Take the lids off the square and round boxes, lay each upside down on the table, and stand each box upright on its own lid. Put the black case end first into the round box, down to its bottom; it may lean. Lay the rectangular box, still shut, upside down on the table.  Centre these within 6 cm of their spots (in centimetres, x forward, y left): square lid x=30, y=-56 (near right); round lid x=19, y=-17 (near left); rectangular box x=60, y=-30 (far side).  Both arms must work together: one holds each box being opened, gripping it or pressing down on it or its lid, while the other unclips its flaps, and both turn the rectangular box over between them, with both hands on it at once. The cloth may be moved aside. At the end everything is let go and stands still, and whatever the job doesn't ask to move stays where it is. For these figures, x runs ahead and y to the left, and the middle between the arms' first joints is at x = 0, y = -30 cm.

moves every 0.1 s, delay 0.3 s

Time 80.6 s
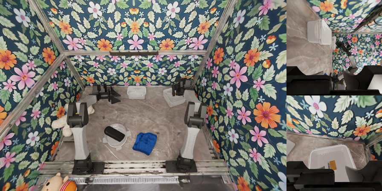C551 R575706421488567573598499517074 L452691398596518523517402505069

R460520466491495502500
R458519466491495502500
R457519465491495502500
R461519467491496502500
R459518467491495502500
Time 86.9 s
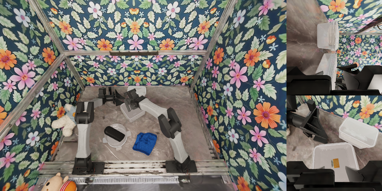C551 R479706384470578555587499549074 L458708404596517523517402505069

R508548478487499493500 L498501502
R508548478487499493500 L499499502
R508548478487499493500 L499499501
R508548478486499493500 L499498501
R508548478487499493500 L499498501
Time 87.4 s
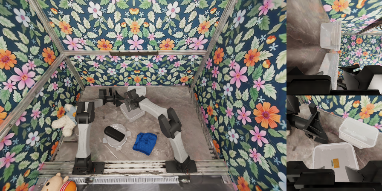C551 R479706384470578555587499549074 L458710404596518523517402506069

R508548478487499493500 L499498501
R508548478487499493500 L499498501
R508548478487499493500 L499498501
R508548478487499493500 L503494509502500499500
R508548478486499493500 L507489516504500499500
R508548478487499493500 L511493521504501498500
R508548478487499493500 L514499522503502498500
R508548478487499493500 L518495505502502498500
R508548478487499493500 L521487487501502498500
R508548478486499493500 L522486477
R508548478487499493500 L521484474
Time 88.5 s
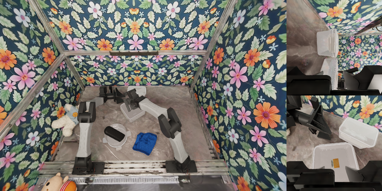C551 R479706384470578555587499549074 L459709412596515524516401498069

R508548478487499493500 L515475484
R508548478486499493500 L509470492500500499500
R508548478487499493500 L504459498503499499500
R508548478487499493500 L503452500504499499500
R508548478487499493500 L502448499504500499500
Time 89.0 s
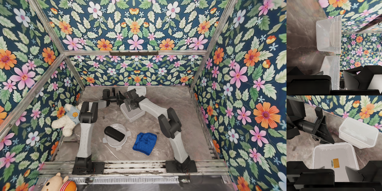C551 R479706384470578555587499549074 L465712405596515522516401501069

R508548478487499493500 L502448499504500499500
R508549478486499493500 L496463503502501499500
R508549478486499493500 L491474507502501498500
R508548478486499493500 L490472510505502497500
R508548478487499493500 L489471512505502497500
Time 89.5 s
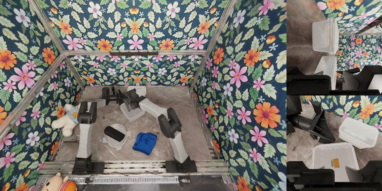C551 R479706384470578555587499549074 L465708406595519524518402507069

R508548479487499493500 L486471515505503497500
R508549478486499493500 L486473515505504496500
R508549478486499493500 L485479516505505496500
R508548478486499493500 L484489517503504497500
R508548478487499493500 L484473498504501499500
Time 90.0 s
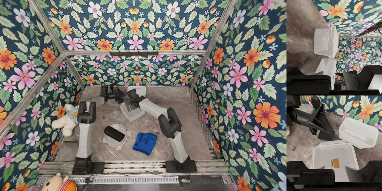C551 R479706384470578555587499549074 L461703412595518526518402505069

R508548479487499493500 L484451479506499500500
R508549478486499493500 L487447462505498500500
R508548478486499493500 L489443457508497500500
R508548478487499493500 L491455453508495501500
R508548479487499493500 L490474451503494502500
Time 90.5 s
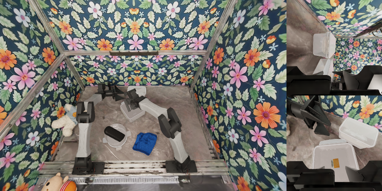C551 R479706384470578555587499549074 L456697410595518526517402507069

R508548478486499493500 L491491449499492502500
R508548478486499493500 L491499448500491502500
R508548478487499493500 L493507447500491502500
R507548479487499493500 L495513447499490502500
R508549478486499493500 L503534456496492502500
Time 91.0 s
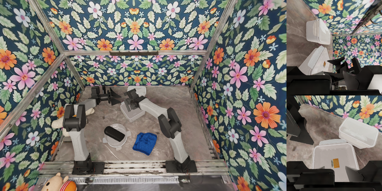C551 R479706384470578555587499549074 L453690389593519533519402502069

R508548478486499493500 L509553465493493501500
R508548478486499493500 L510549480493495501500
R508548479487499493500 L511542488491497500500
R507548479487499493500 L515520501495499499500
R508548478486499493500 L519502512499499499500
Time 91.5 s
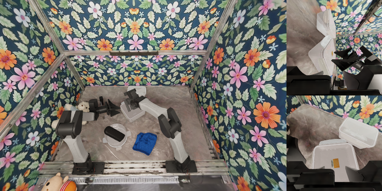C551 R479706384470578555587499549074 L453705373589521541522402503069

R508548478486499493500 L523495515
R508548479487499493500 L524492519
R507548479487499493500 L516484513502499498500
R508548478486499493500 L509477507502499498500
R508548478486498493500 L504470503
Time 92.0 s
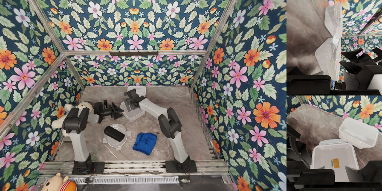C551 R479706384470578555587499549074 L460710376588522541522403505069

R508548478487498493500 L504462502503500499500
R507548479487498493500 L503455502505500499500
R508548478486498493500 L503451503507500498500
R508549478486498493500 L497460498506500498500
R508548478486498493500 L492464493507501498500
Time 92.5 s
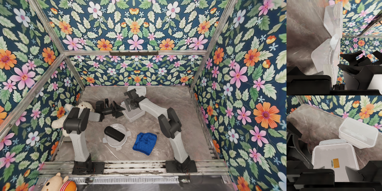C551 R479706384470577556587499549074 L461707377587525542523403511070

R508548478487498493500 L490463490508502497500
R508548478487498493500 L489463488508503496500
R504507494496500499500 L486464486508503496500
R499466509506501506500 L484466483508503496500
R500457507505501505500 L480470480508503497500
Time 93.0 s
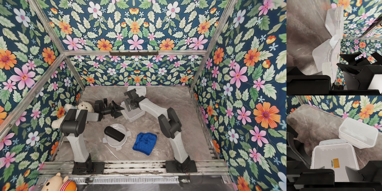C551 R479706384470577556588499548074 L458707376586528543524404514070

R500450502504500504500 L478478477506504498500
R504443494501505516500 L488469482509506505500
R509440488500511528500 L498455489513508512500
R515449481497515536500 L512449505525510525493
R516463477494516538500 L520449522537512536493
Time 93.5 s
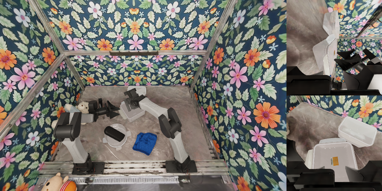C551 R480703383471578555588500547074 L450701370586528543523404516069

R513480472490515538500 L529474530539513545494
R511489469488514538500 L530498535536512550500
R510490470488515539500 L528511539534510553492
R511488471488515540500 L526518543532508555500
R511490473488515541500 L523524542530507554492
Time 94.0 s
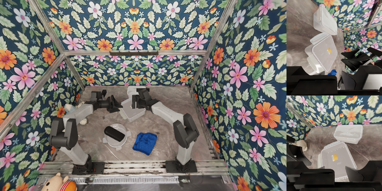C551 R487693377453561563587541526074 L461687373576553537560421488054

R511493473487516542500 L520525543530506553500
R511507474485516541500 L510523536525503541500
R511519476483516540500 L501520529519500529500
R507525480483514536500 L493520517511499518500
R503531484483512533500 L490521511506498510500
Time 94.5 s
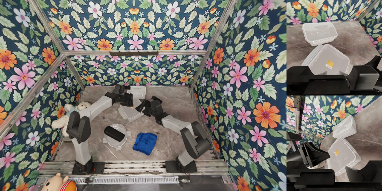C551 R492694368441538572558581504074 L477697385541576550588481457045

R500537492484509525500 L489529497499499508500
R499539499486508518500 L487543483491500509500
R493521508492505512500 L487547479488500509500
R490503514498503509500 L487548478487500508500
R491491513502501506500 L488547478487500508500
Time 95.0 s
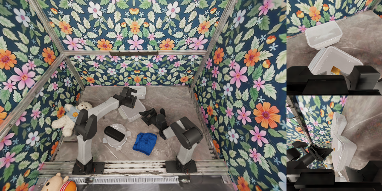C551 R494705363440523577520597487074 L475705389528578556590498457045

R491486511504500505500 L488547478488500507500
R496500501500500501500 L488546479488500507500
R499513494495500498500 L488547478487500507500
R499512494496499498500 L488547478487500507500
R499509495497499498500 L489547478487500507500
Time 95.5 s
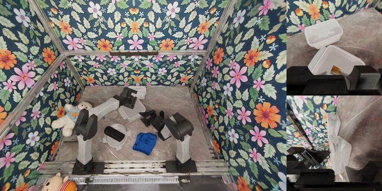C551 R493708365441522578514598483074 L475705389528578556590499456045

R498504498 L489547478487500507500
R497503498 L489547478487500507500
R497503498 L489547478487500507500
R497502498 L489547478487500507500
R497502498 L489547478487500507500
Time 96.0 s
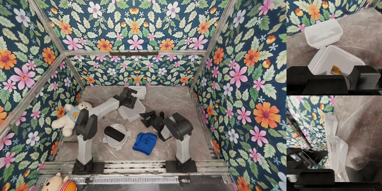C551 R494710364442525577515597480074 L475705389528578556590499456045

R497502498 L489547478487500507500
R497502498 L489547478487500507500
R497502498 L489547478487500507500
R498501499 L489547478488500507500
L489547478487500507500
L488547478487500507500
L488547478487500507500
R492496511501500501500 L489547478487500507500
R484493521503501502500 L489547478487500507500
R479491527503501502500 L489547478487500507500
R479491528503502502500 L489547478487500507500
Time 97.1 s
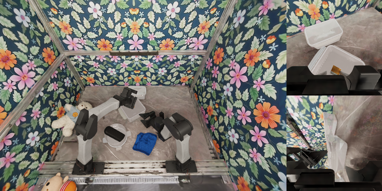C551 R493711364442527577516596479074 L475705389528578556590499456045

R487482520504502503500 L489547478487500507500
R493472513505502504500 L489547478487500507500
R496465508505501504500 L489547478487500507500
R496456507506501504500 L490547477487500506500
R496449507507501505500 L490547477487500506500
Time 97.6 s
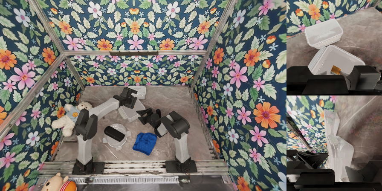C551 R487711371442526577516596479074 L475705389528578556590500456045

R497449506507501505500 L490547477487500507500
R501461501506501504500 L489547477487500507500
R505464496507500505500 L489547478487500507500
R507464494508500506500 L489547477487500507500
R507464494508501506500 L489547478487500507500
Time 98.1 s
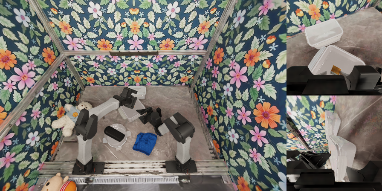C551 R488707370443531577518595476074 L475705389528578556590500456045

R509465492508501506500 L489547478487500507500
R513467490508501506500 L489547478487500507500
R516472487507501505500 L489547478487500506500
R517480483506501504500 L489547478487500507500
R517465502505496504500 L489547477487500507500
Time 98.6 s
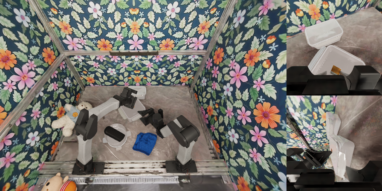C551 R491702365443527578517596478074 L475705389528578556590500456045

R515448522505491503500 L489547477487500507500
R512448544506484503500 L489547477487500507500
R506453554509476504500 L489547478487500507500
R504475551507472503500 L489547478487499507500
R503496543504470501500 L489547478487500507500
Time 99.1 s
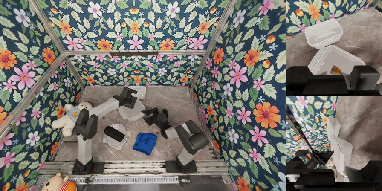C551 R499694369442527577515596477074 L475705389528578556590500456045

R501503536505470501500 L489547478487500506500
R501501536507471502500 L489547478487500507500
R501507534507473502500 L489547477487500507500
R502515532507474502500 L489547477487500507500
R497528524508477502500 L489547478487500507500
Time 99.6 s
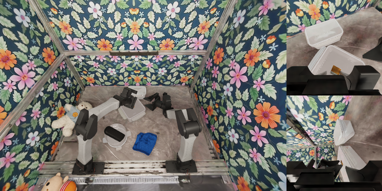C551 R502693393422524558518597483074 L475705389528578556590500456045

R494537517508480502500 L489547478487500507500
R492534504506485502500 L489547478487500507500
R491525496505490501500 L489547478487500506500
R488498490508493502500 L489547478487499506500
R483478488510495502500 L489547477487500507500
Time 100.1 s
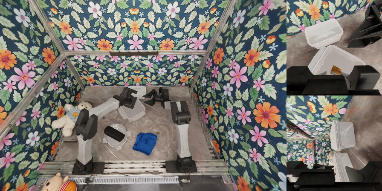C551 R500708404410522538519598489074 L475705389528578556590500456045

R479479484507496502500 L489547477487500507500
R478483482504497501500 L489547477487500507500
R486479490504499501500 L489547478487500507500
R495475498504501501500 L489547478487500507500
R498465500504500501500 L489547478487500506500
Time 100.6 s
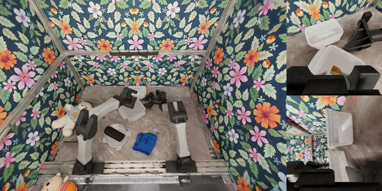C551 R494712399408520533519598493074 L475705389528578556590500456045

R498456501505500502500 L489547478487500506500
R498447503507499502500 L489547477487500506500
R498442504508499503500 L490547477487500506500
R505458507506499502500 L490547477487500506500
R511467511505499502500 L490547477487500506500
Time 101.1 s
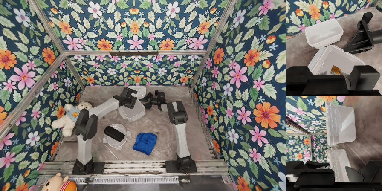C551 R493707399409521535520598492074 L474705389528578556590500456045

R514471512506499503500 L490547477487500506500
R515474513507498503500 L490547477487500506500
R517474514507498503500 L490547477487500506500
R516474513507498503500 L490547477487500506500
R509489506518496501484 L490547477487500506500
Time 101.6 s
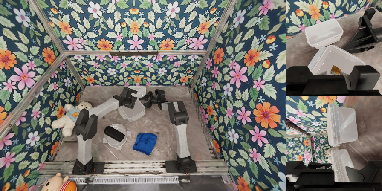C551 R495707400409524535521597488074 L474705389528578556590500456045

R503504499528494499484 L490547477487500506500
R498508496524494499489 L490547477487500506500
R493514491512494499500 L490547477487500506500
R494516491504495499500 L490547477487500506500
R495511491502495499500 L490547477487500506500
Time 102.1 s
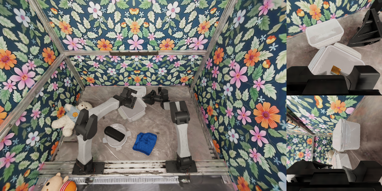C551 R499703404409515540520597511056 L474705390527578557590500457045

R497509491500496499500 L490547477487500506500
R499509492499497499500 L490547477487500506500
R499509492498497499500 L490547477487500506500
R499508493499497500500 L490547477487500506500
R499506494 L490547477487500506500
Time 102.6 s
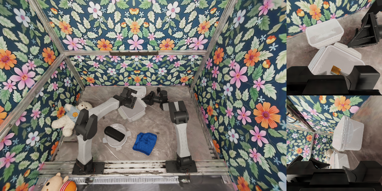C551 R498707402409515538521597513052 L474705390527578557590500457045

R499505494 L491547477487500506500
R499505494 L490547477487500506500
R499506494 L490547477487500506500
R499505494 L490547477487500506500
R499505494 L490547477487500506500
R499505494 L490547477487500506500
R499505494 L491547477487500506500
R499505494 L490547477487500506500
R499505495 L490547477487500506500
R499504497 L490547477487500506500
R500502498 L490547477487500506500
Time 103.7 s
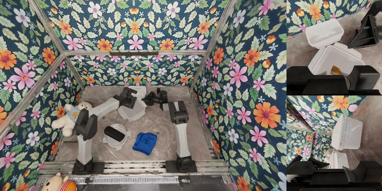C551 R497708401408515537521597512052 L474705390527578557590500457045

L490547477487500506500
L490547477487500506500
L490547477487500506500
L490547477487500506500
R498495505502499500491 L490547477487500506500
R497490509503498500491 L490547477487500506500
R497486509504498500481 L491547477487500506500
R497481509505498501483 L491547477487500506500
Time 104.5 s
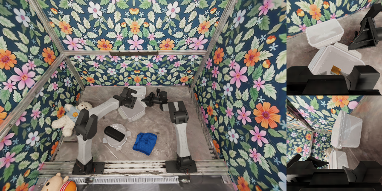C551 R497709400408515535521597512044 L474705390527578557590500457045

R498483507505499501477 L490547477487500506500
R498485506504499501494 L490547477487500506500
R498486506503500500493 L490547477487500506500
R498487506503500500500 L491547477487500506500
R498486506503500500500 L490547477487500506500
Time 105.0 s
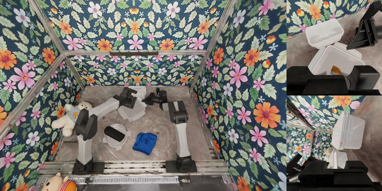C551 R497708401407515534521597514005 L474705390527578557590500457045

R499485507504500501500 L490547477487500506500
R499485507504500501500 L490547477487500506500
R498486506504500501493 L499507491497500500500
R498486506503500501493 L507467505507500494500
R499488507 L505457503506500495500
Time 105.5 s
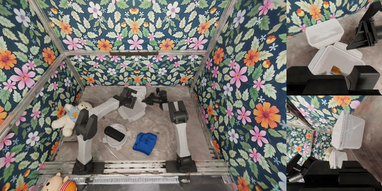C551 R497708401407515533521597513008 L474705390527578557590500457045

R499487507 L504448500505500495500
R499476507505501500500 L477439507506494495500
R499464507508501499496 L450434514507488495500
R499458507509501497496 L431437519507483495500
R498452507512501496496 L423443522508481495500
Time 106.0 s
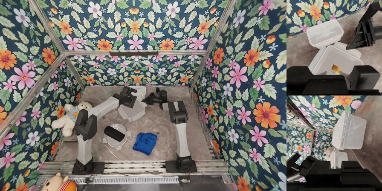C551 R497708401407515533520597514005 L473700389526579555590500457045

R498445508515501495497 L426452518508482496500
R497439508517502494497 L429459514506483497500
R497432510519502495497 L433467513505484497500
R498427513521503496497 L436472514505484498500
R499437514519503498497 L453475513506488498500
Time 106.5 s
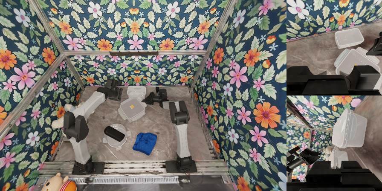C551 R497704399408522531527595513004 L442688396512578561598500481045

R501448513515503500497 L468478513507491498500
R501482507506503499497 L485482509506496498500
R500511502497503498497 L495485506505498498500
R501510502497503498497 L504496500501500498500
R501509502498503498497 L509508494497502499500
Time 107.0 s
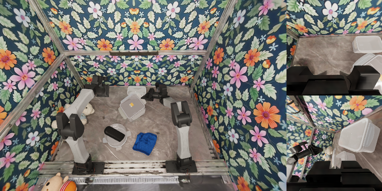C551 R496695400408522533530592524004 L422684400501577564600500498045

R501505503499502499497 L509507494498502499500
R501503503 L506507495
R500502503 L506507495
R501501503 L506507495
R501501503 L506506495
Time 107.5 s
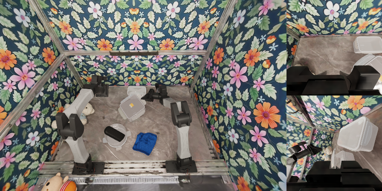C551 R496697400408523533531593522004 L421684400501577564600500498045

R500500503 L506506496
R500500503 L506506496
R501501503 L506506496
R501500503 L506506496
R500500503 L506506496
R500501503 L506504496
R500500503 L505502498
R501500503 L503499499
R501500503 L502498500
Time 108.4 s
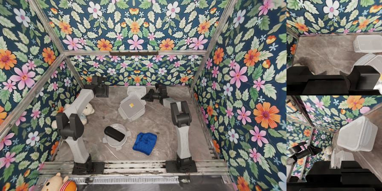C551 R496697400408523533531593522004 L422686399501578562600500497045

R500500503 L502498500
R500500503 L502498500
R500500503 L502498500
R501500503 L502498500
R500500503 L502498500
R500500503 L501498500
R501500503
R501500503
R500500503
R500500503
R501500503
R498477502505501498497
R495453501511501496497
R488431496515501493497
R481407494522500491497
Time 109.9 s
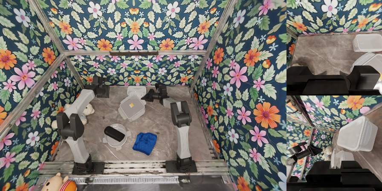C551 R496698400409524533532593521004 L423686399502578562600500497045

R474392490524501493497
R471394486523501496497
R470406481516503499497
R470416479511504501497
R471419478508505501497
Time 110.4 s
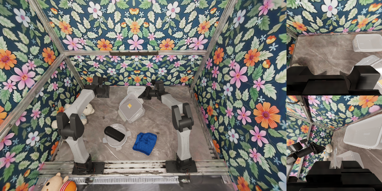C551 R487679392411532532541587529004 L423686399502578562600500497045

R471413476507506503497
R489410475512509499497
R507409474515513495497
R540429482520518487497
R565449492525521481497
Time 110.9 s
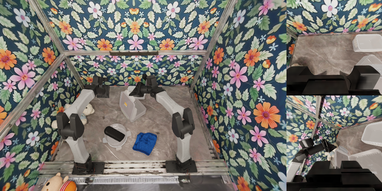C551 R473661381412536532545584531004 L423686399502578562600500497045

R578466495526522476497
R584480497524522472497
R586487499521522469497
R586488498520522467497
R588486496519522466497
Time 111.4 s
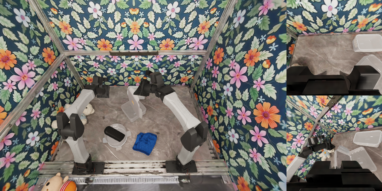C551 R491648372431548554570563534004 L423686399502578562600500497045

R589485494519522466497
R591485493517522465497
R592487491514523464497
R588495490512523462497
R584502489511523461497
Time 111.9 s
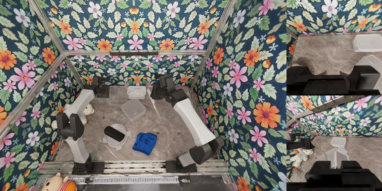C551 R519649369468559574595522524004 L423686399502578562600500497045

R577517486508522461497
R569527484507520462497
R562534481505516463497
R557535479504512463497
R534537483502509466497
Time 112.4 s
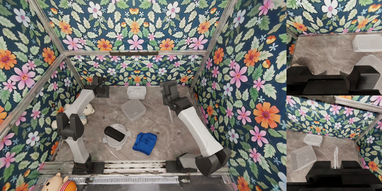C551 R545660366514557581597475501004 L423686399502578562600500497045

R512540486500506468497
R484532495502505477497
R470531499501506484497
R464532502503507492497
R463534505507508498497
